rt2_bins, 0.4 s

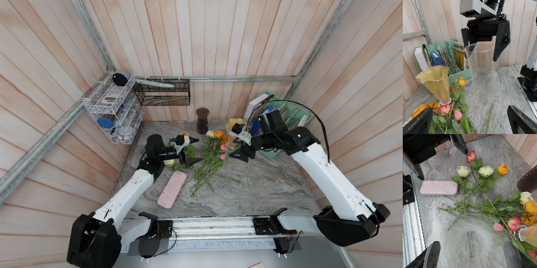R 265 -87 316, 26 68 -69, 92 -39 -3, 76. L 269 69 302, 16 -99 -4, -98 -16 -11, 92. Camera -50 63 798, 64 -2 -77, -2 -100 0

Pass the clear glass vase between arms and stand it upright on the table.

0 122 90 126 127 129 90 94 128 131 129 127 127 128 0
